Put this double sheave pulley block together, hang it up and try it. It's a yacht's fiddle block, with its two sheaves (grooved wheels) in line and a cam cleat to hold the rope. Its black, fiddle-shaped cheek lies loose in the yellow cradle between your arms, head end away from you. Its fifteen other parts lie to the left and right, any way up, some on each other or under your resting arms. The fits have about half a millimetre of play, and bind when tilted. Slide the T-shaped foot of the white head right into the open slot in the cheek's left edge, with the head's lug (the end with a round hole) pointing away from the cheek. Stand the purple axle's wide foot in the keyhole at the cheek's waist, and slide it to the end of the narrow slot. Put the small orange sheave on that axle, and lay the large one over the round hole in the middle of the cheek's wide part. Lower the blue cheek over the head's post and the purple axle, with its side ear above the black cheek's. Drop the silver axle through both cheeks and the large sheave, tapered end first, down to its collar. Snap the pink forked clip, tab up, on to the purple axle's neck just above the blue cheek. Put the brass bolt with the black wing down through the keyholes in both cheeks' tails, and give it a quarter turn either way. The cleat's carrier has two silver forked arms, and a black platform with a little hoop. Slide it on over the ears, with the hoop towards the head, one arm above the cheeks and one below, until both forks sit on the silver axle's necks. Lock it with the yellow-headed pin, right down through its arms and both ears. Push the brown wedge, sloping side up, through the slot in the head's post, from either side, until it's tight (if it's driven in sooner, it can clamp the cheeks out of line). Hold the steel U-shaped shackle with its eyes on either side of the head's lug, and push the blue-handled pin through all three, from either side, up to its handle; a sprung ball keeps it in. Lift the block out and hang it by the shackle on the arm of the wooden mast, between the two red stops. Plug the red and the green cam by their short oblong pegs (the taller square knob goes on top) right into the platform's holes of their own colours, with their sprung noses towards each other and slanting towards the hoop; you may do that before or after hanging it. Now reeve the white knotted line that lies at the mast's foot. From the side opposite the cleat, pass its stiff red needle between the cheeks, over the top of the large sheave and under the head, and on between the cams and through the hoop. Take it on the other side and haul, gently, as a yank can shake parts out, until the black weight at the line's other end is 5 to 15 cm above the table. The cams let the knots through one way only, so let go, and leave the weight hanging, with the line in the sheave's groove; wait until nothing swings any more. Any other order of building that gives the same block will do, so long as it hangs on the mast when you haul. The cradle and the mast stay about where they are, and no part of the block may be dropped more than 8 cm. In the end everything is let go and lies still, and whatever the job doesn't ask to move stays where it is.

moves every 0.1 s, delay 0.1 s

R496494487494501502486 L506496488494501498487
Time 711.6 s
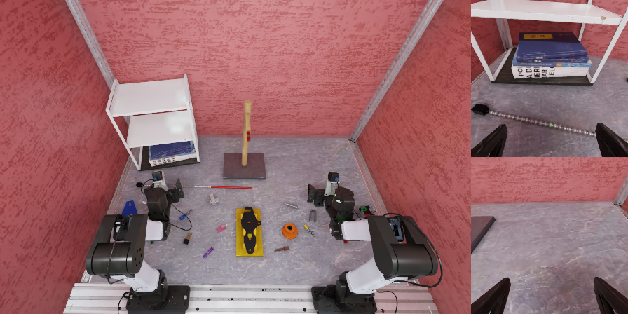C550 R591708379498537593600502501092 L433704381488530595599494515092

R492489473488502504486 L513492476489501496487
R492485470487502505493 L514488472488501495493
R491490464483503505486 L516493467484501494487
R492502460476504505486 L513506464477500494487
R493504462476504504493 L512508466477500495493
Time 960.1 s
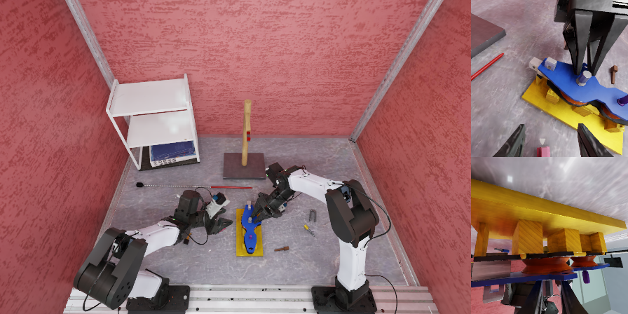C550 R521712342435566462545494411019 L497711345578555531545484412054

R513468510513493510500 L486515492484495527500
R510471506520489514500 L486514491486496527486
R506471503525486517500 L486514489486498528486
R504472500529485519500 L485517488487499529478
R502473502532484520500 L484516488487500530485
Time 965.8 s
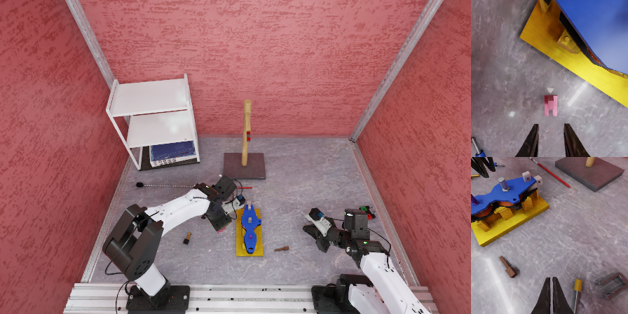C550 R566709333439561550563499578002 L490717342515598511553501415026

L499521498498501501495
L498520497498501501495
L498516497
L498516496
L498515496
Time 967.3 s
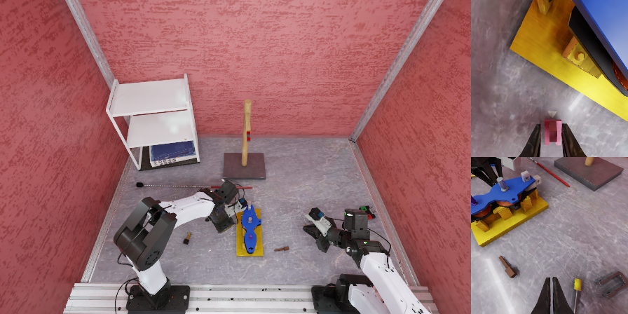C550 R566710333439561550563500577002 L492727343515598511552501415021

L496507494
L498504497
L499501499
hold
L499500499500500500479
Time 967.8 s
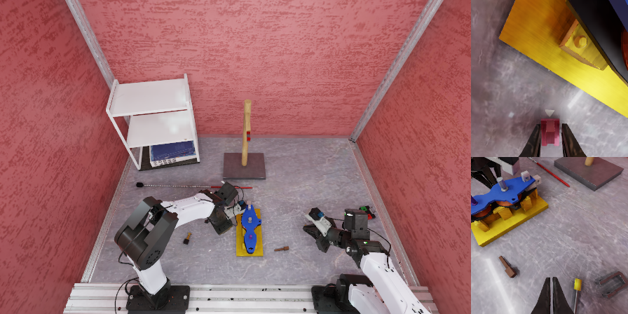C550 R566710333439561550563500577002 L491728342514599509552500415021

L499500499500500500479
L500500500500500500493
L499501500500500500494
L499501500501500500494
hold
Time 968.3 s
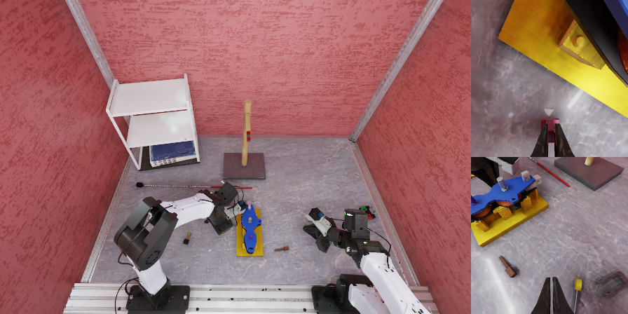C550 R566710333439561550563500577002 L491728342514599509552500415007

hold
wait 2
R490497503495499506500
R479495507491499512500
R471492512487499517500
R466486515487500520500
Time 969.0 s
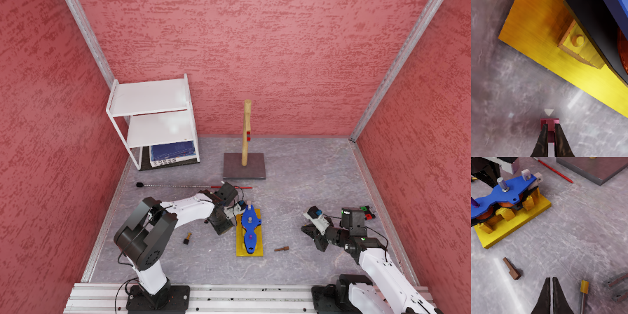C550 R562711333435563543563513577002 L491728342515599509552500415007

R466481518487501521500
R466480518487501521500
R466479518486501521500
R466481517484500521500
R465481516483500520500 L498487501
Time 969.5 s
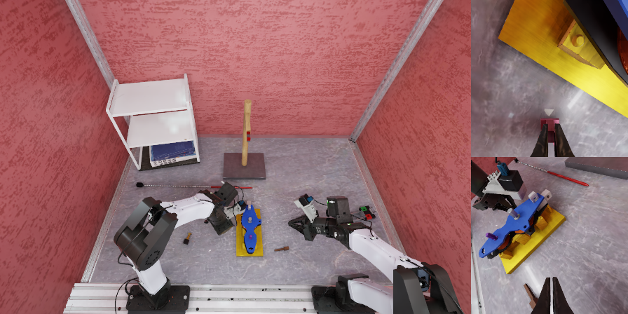C550 R551709339423556531558543569002 L491728342515599509552500415007

R466481515482500519500 L497473502500499500494
R466481514482499518500 L504461499500494501494
R466481513481499518500 L513449499500489500494
R467483512480499517500 L520452499501481500494
R467483511479498516500 L519462496500476501494
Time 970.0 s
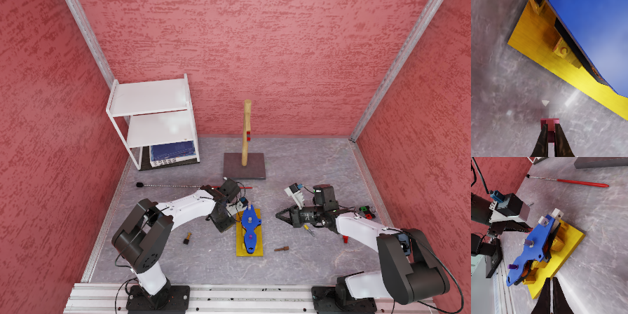C550 R539706346414547518549570553002 L495718342514599509557499418007

R467483511478498514500 L515472494499471502494
R467483511478498514500 L513476494499469503494
R468484510477497513500 L514477496499468503494
R469486509476497512500 L516479498500467503494
R470486509476496510500 L515480498501467502494
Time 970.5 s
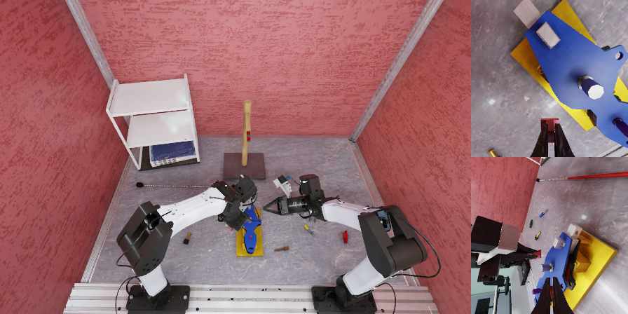C550 R529703351408539507539587532002 L504711339511599511576498436007

R471486507477496509500 L514480498501467502494
R474489506479496508500 L513480498502467502494
R477493503481496507500 L514479499503467502494
R484505501486496506500 L512481499503468502494
R489514499491497505500 L510481500503470501494
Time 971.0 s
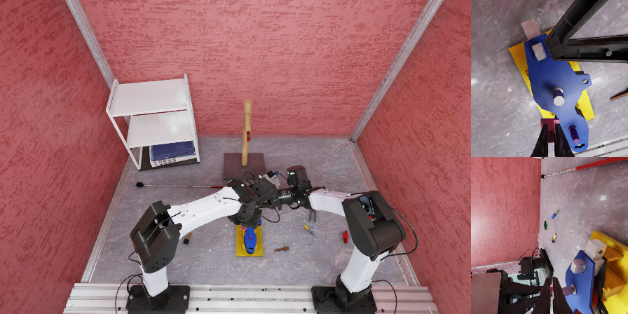C550 R519701355405531496531595507002 L513705337507599514594498465007

R493511498496497504500 L507486501504473501494
R495504497499497503500 L505491501504476501494
R496498496501497503500 L502501502503481502494
R497497496502497503500 L499508504503486502494
R496497496502497503500 L498510505503490502494
